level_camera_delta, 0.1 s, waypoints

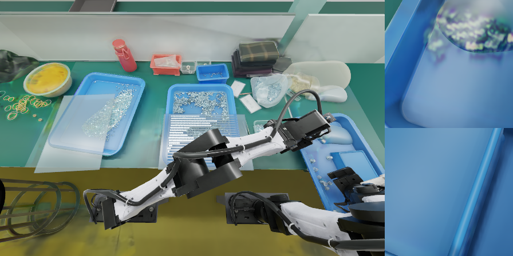R 548 542 25, 59 75 29, 43 2 -90, 91. L 407 512 207, 73 62 29, 37 0 -93, 0. Camera 559, 0 91 41, 100 0 0

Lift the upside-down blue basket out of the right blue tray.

R503495515507475493501 L500505500500499500500
